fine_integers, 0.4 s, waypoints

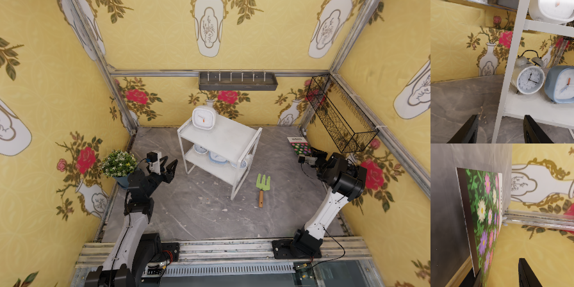R 500 -539 47, 95 5 -30, 30 0 95, 34. L 315 240 242, 89 -45 -7, -44 -89 14, 50. Camera -130 61 894, 64 -2 -77, -2 -100 1
49992,-53865,4672,14148,14622,10956,3371,31502,23998,24214,20148,-3364,18126,4989

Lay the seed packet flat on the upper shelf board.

49798,-49627,4253,12156,16816,12993,2560,31494,23982,24214,20147,-3369,18126,5036
